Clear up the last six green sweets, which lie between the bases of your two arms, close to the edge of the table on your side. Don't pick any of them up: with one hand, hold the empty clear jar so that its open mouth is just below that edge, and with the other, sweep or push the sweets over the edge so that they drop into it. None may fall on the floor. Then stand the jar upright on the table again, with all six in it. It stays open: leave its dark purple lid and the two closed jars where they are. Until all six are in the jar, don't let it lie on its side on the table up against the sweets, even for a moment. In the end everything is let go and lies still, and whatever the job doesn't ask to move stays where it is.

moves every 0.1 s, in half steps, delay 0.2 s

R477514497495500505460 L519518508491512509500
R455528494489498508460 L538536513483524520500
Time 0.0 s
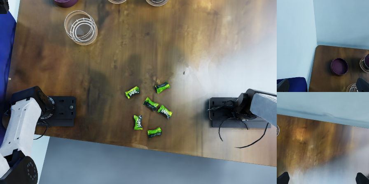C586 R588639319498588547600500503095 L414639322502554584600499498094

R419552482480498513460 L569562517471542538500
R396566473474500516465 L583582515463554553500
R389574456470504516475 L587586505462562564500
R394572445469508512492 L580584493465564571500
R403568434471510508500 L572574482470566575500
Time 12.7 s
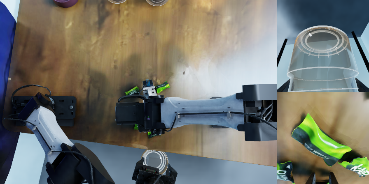C586 R510713238502598479599502517021 L512723207508590543403497524081

R500506502 L501492506
R500506502 L501492506
R500506502 L501492506
R500506502 L501494506
R500506502 L501494506
R500506502 L501494506
R500506502 L501494506
R500496502501500504500 L501494506
R500486502501500508500 L501494506
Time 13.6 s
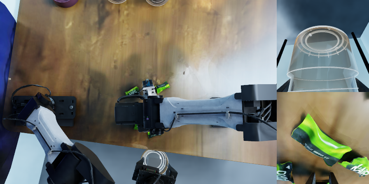C586 R510713238502598479599501517021 L512723207507590543403497523081

R500486500501502508500 L501494506
R500486500501502508500 L501494506
R503488492 L501494504
R506488483500500502500 L501494504
R510488466500504500500 L501494504
R514490456499508496500 L501494504
R516490435501512494500 L501496504
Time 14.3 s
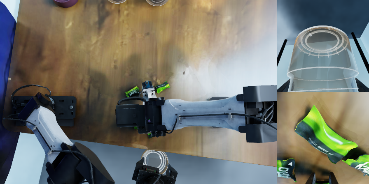C586 R509713236500598479598503517021 L512723207507590543403497523081

R518490423501514492500 L501496504
R516490419501514492500 L501496504
R508490424501516494500 L501496504
R502488441501518496500 L501496504
R504490451501520494500 L501496504
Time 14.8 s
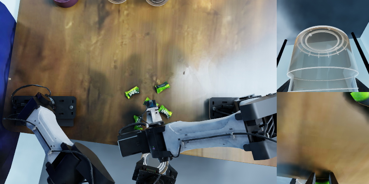C586 R513713222504598480599499516021 L512723207507590543403497523081

R499472474498516502500 L501496504
R497458490495512511500 L501496504
R486428518491512525500 L501496504
R477404539487516540500 L501496504
R478390578486522550500 L501496504
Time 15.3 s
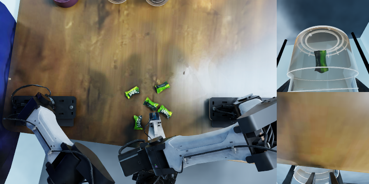C586 R513711214503598479600499510021 L512723207507590543403497523081

R480388606490528558500 L501496504
R499418629499530551500 L501496504
R512444640506530544500 L501496504
R533500639512530517500 L501496504
R546540631514530496500 L501496504
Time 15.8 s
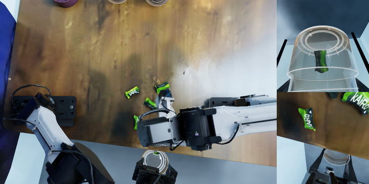C586 R510692232468591475595531489021 L512723207507590543403497523081

R549556596510520483500 L501496504
R551556568507514477500 L501496504
R539540539504506481500 L501496504
R532528526504502485500 L501496504
R524514515503500492500 L501496504
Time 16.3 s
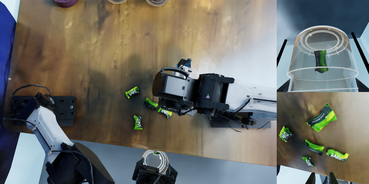C586 R517699253468594486592527471021 L512723207507590543403497523081

R518506512 L501496504
R515502508 L501496504
R515502506 L501496504
R515502504 L501496504
R515502504 L501496504
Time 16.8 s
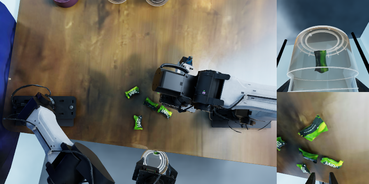C586 R519702255472595486593523471021 L512723207507590543403497523081

R511500505 L501496504
R507496505 L501496504
R503496504 L501496504
L501496504
L501496504
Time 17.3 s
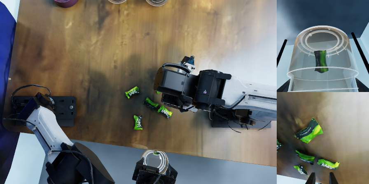C586 R521702256473595487593522471021 L512723207507590543403497523081

L501496504
L501496504
L501496504
R498520500496500486500 L501496504
R498542500492500473500 L499496504
R496550501492500469500 L501496504
R488540504493500475500 L501496504
R482518504496502488500 L501496504
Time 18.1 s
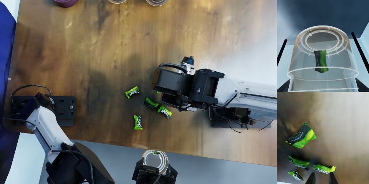C586 R522707255483597485595512471021 L512723207507590543403497523081

R480510505499502494500 L501496504
R482504502 L501496504
R484502502 L501496504
R479498495500502500500 L501496504
R478498487500502498500 L501496504
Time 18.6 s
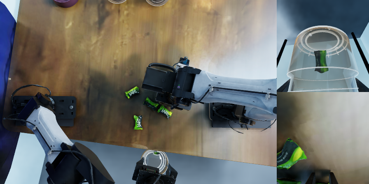C586 R522713256493598482596501471021 L512723207507590543403497523081

R474498471498502498500 L501496504
R472496457497500496500 L501496504
R468494440497498496500 L501496504
R464494426497498496500 L501496504
R465494418497496496500 L501496504
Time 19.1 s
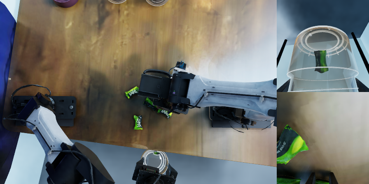C586 R520713251495598482596499473021 L512723207507590543403497523081

R467496416497494496500 L501496504
R469496415497490496500 L501496504
R469498415498488498500 L501496504
R472498413498484500500 L501496504
R474498411498480500500 L501496504
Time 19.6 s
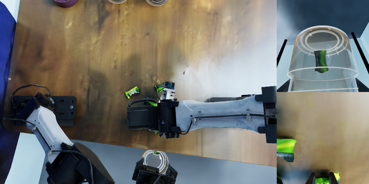C586 R515712235499598481599497483021 L512723207507590543403497523081

R479498416498478500500 L501496504
R482498422498480500500 L501496504
R487500435498484500500 L501496504
R490500443498488500500 L501496504
R491480463497494506500 L501496504
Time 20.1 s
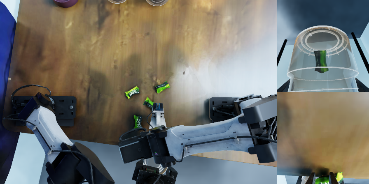C586 R512712220502598481600498500021 L512723207507590543403497523081

R491462477494500513500 L501496504
R467438506490502528500 L501496504
R445420529487500540500 L501496504
R431412572492498549500 L501496504
R425414603499494557500 L501496504
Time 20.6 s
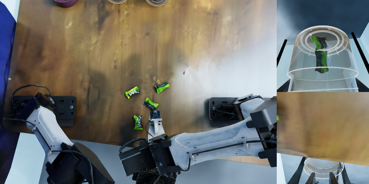C586 R510707216495597478600506504021 L512723207507590543403497523081

R442434629511490551500 L501496504
R456452643518486544500 L501496504
R485494647523484523500 L501496504
R507526646525482507500 L501496504
R523544610519480493500 L501496504
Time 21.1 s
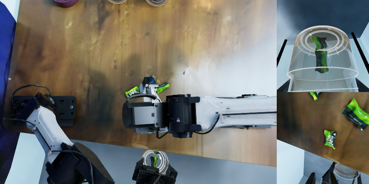C586 R500693242466592482594535501021 L512723207507590543403497523081

R529550579512480486500 L501496504
R524542541506480487500 L501496504
R521534521503484490500 L501496504
R511518507501488494500 L501496504
R504512501499492496500 L501496504
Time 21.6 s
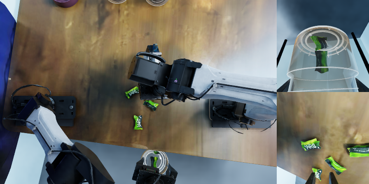C586 R505700262471595489595530509021 L512723207507590543403497523081

R500508498500494498500 L501496504
R497506496 L501496504
R497506496 L501496504
R498506498 L501496504
R498504498 L501496504
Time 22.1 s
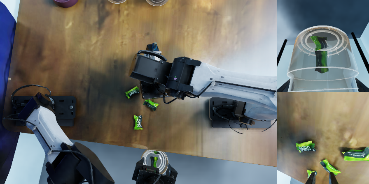C586 R506701263473596489595528513021 L512723207507590543403497523081

L501496504
R496500499 L501496504
R496498499 L501496504
R496498499 L501496504
R496498499 L501496504
R496496501 L501496504
R496498501 L501496504
R494518501495500493500 L499496504
R492538501494500485500 L501496504
R492546501493498481500 L501496504
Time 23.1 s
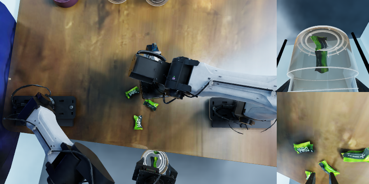C586 R506703263475596488595527513021 L512723207507590543403497523081

R492540501494498485500 L501496504
R492522503497498490500 L501496504
R492512501 L501496504
R492504501 L501496504
R494500499498500500500 L501496504
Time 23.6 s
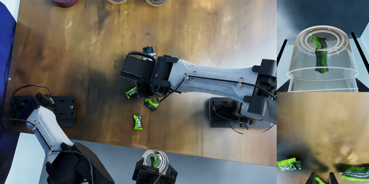C586 R506712263487598484598515513021 L512723207507590543403497523081

R495498493498500498500 L501496504
R498500484 L501496504
R500498466497500494500 L501496504
R503498449495498491500 L501496504
R510498424494498487500 L501496504
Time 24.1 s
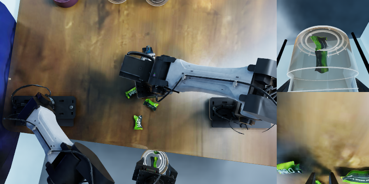C586 R506713262488598484598515513021 L512723207507590543403497523081

R514498411494498483500 L501496504
R521498402495504480500 L501496504
R525498400495508480500 L501496504
R525498402497516480500 L501496504
R526498404497522480500 L501496504
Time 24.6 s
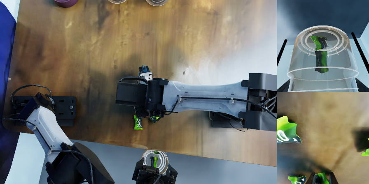C586 R506713247494598481598510519021 L512723207507590543403497523081

R524498404499530480500 L501496504
R520496405500536482500 L501496504
R514494411500536484500 L501496504
R511494418500534486500 L501496504
R507494434501522490500 L501496504
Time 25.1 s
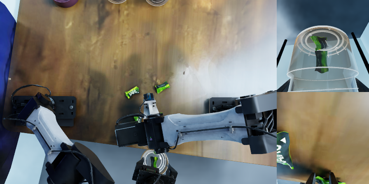C586 R510713226501598481599502512021 L512723207507590543403497523081

R505496447501510492500 L501496504
R502480467500506500500 L501496504
R498462484497506506500 L501496504
R485438520495508521500 L501496504
R470416550490510534500 L501496504
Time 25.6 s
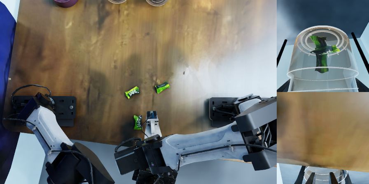C586 R510712215501598480600500505021 L512723207507590543403497523081

R466406593494514545500 L501496504
R464410628498514549500 L501496504
R481428646508512545500 L501496504
R490440653514510543500 L501496504
R516472655520508530500 L501496504
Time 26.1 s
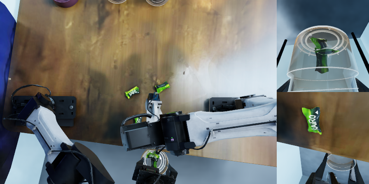C586 R503696230475594477597524493021 L512723207507590543403497523081

R533496657525508519500 L501496504
R556528646522508501500 L501496504
R570548634519506487500 L501496504
R567554598510502483500 L501496504
R563554566503496479500 L501496504
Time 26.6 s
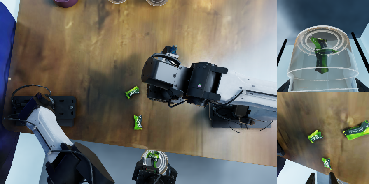C586 R508693264460591492591538482021 L512723207507590543403497523081

R551544534500494482500 L501496504
R539532517498492484500 L501496504
R525518505499494490500 L501496504
R518512498499496494500 L501496504
R511506494 L501496504
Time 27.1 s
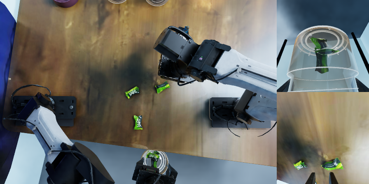C586 R518701277470595496594529481021 L512723207507590543403497523081

R511504494 L501496504
R510504497 L501496504
R510502497 L501496504
R510502497 L501496504
R508500497 L501496504
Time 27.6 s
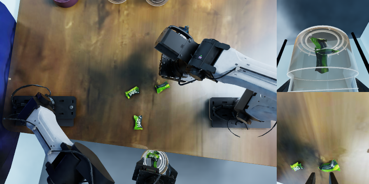C586 R518702277471596495594528482021 L512723207507590543403497523081

R504498497 L501496504
L501496504
L501496504
L501496504
L501496504
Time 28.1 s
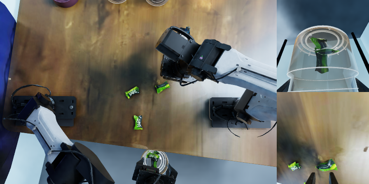C586 R519702276472596494595527482021 L512723207507590543403497523081

R498522502492498489500 L501498504
R498542502487498480500 L501496504
R496552503485498476500 L501496504
R493544505487498480500 L501496504
R489524508492498489500 L501496504
R487516510497498494500 L501496504
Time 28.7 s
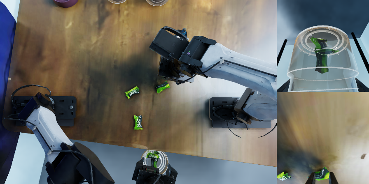C586 R520709275482598488597515481021 L512723207507590543403497523081

R491508505 L501496504
R491504505500500498500 L501496504
R488504498498500498500 L501496504
R487504490 L501498504
R484504474497498496500 L501496504
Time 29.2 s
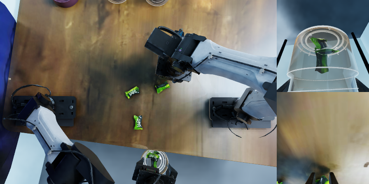C586 R520712276486598485598511481021 L512723207507590543403497523081

R480502458495498495500 L501496504
R479502434495494491500 L501496504
R479502418494490489500 L501498504
R482502410494490489500 L501496504
R486502407496492488500 L501496504
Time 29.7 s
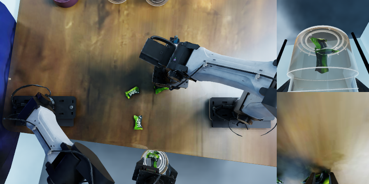C586 R518712268489598483599509486021 L512723207507590543403497523081

R488502409496496488500 L501496504
R490502409496498488500 L501496504
R492500408498500488500 L501496504
R492500408498502488500 L501496504
R492498406499504490500 L501496504
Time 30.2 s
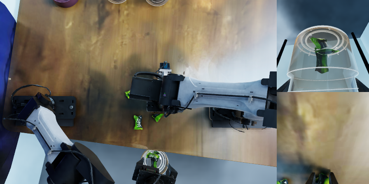C586 R516712249496598481600504498021 L512722207507590543403497523081

R492498408499506490500 L501496504
R492498408501508490500 L501496504
R492500406501510490500 L501498504
R492500412501506490500 L501496504
R495502420501504492500 L501496504
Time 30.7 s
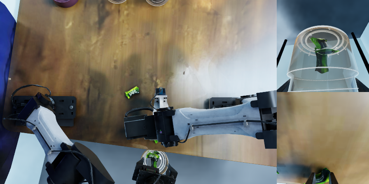C586 R515712230501598480600500502021 L512722207507590543403497523081

R495502434501500494500 L501496504
R497502446501496496500 L501498504
R494484467498498502500 L501496504
R493466481495502511500 L501496504
R484456530494516519500 L501496504
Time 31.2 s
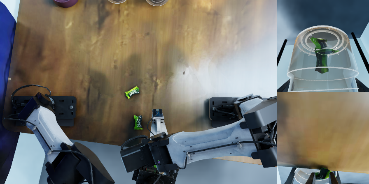C586 R514712216503598480600498506021 L512722207507590543403497523081

R475450574493528525500 L501496504
R460462626499542522500 L501496504
R446474656502550518500 L501496504
R447488636507540507500 L500496486502502498490
R456496609508528501500 L498496468501500494490
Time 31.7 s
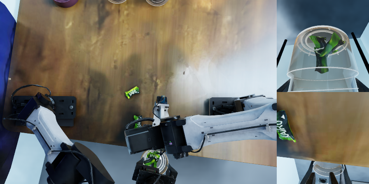C586 R510703229487597477599510488021 L512722207507590543403497523081

R461496568506514499500 L481496462501500496490
R470500546506508497500 L462502455500500500490
R485502526503504496500 L448512456
R492502515 L440516458490500499490
R493500507 L439520466483498496490
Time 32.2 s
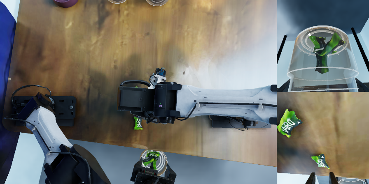C586 R502702247481597482594513470021 L510719207508587549403496524081

R493500505 L442522471481498496490
R493500505 L448528475479496495490
R493502505 L447532483482496498490
R495502505 L455534482484496502490
R497502504 L463534481489496506490
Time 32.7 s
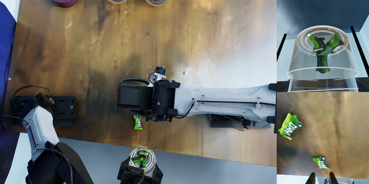C586 R502702248482597483594512469021 L501717209512587548403499526081

L471536480491496509490
L471536480491496509490
L471536480491496509490
L471536480491496509490
L475532481491496509490
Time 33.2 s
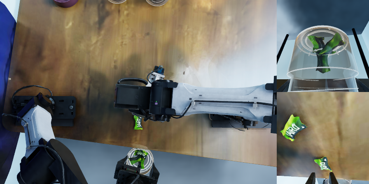C586 R501702248483597484594512469021 L499717209514588546403502526081

L479530481491496509490
L483528480491498507490
L489524479493498505490
L495518480492500503490
L502512482494500501490
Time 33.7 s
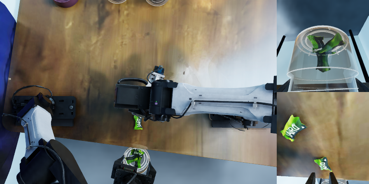C586 R501702248483597484595512469021 L496719209511588546403499524081

L506504483494502499490
L510500485494502497490
L510500485495502495490
L511498489495502495490
L509498491
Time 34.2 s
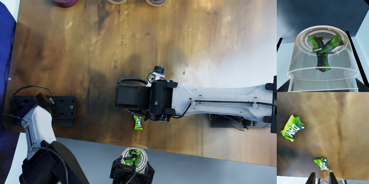C586 R501702248483597484594512469021 L495721208508589545403497523081

L507496495
L506496497
L504496499
L504496499
L504496499
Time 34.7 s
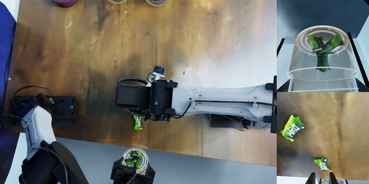C586 R501702248483597484594512469021 L496722207510590543403499523081

L502496500
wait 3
R500520500499500492500 L501498504
R500542500498500486500 L503498508500500502490
R502550500500500482500 L502498512
R502548498500500482500 L502498516503500504490
R496528499499500490500 L502498518
R494518499 L500498518
R498510498500500498500 L498498514
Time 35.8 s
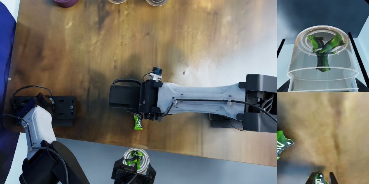C586 R502711248493598483595501469021 L496722208509590543403499524081

R499508496 L495498511
R497506490500500498500 L495498511
R494506483 L495498511
R488504467500496498500 L495498509
R485502449500494498500 L497498506
